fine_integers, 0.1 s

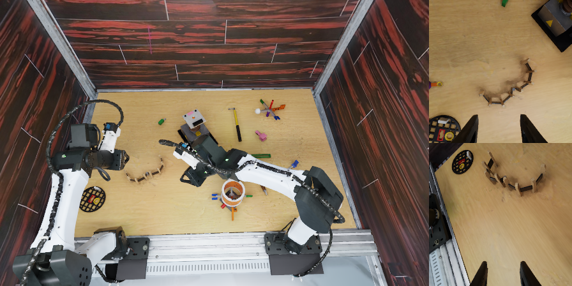R 216 74 144, 6 69 -73, 80 -46 -37, 33. L 270 294 194, 48 -17 -86, -18 -98 10, 46. Camera -108 -8 936, 50 -3 -86, -3 -100 1
21619,7407,14372,-21955,-10747,-5007,3256,27021,29395,19385,28950,-2190,7586,4633

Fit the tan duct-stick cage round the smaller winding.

23902,8969,13547,-19840,-12351,-6221,3155,24889,32478,20929,30371,-98,6580,4730
